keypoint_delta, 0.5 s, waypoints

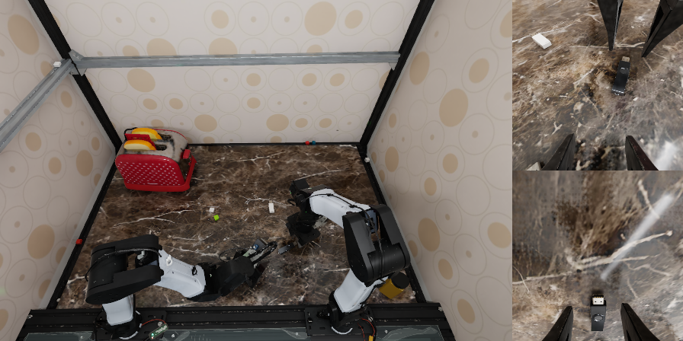R 142 833 396, -12 99 -6, 52 1 -86, 46. L 16 836 327, 59 54 60, 71 1 -70, 46. Camera 867, 0 76 65, 100 0 0

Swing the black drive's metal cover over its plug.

R500516502504502492500499500 L500500500503500497496500503
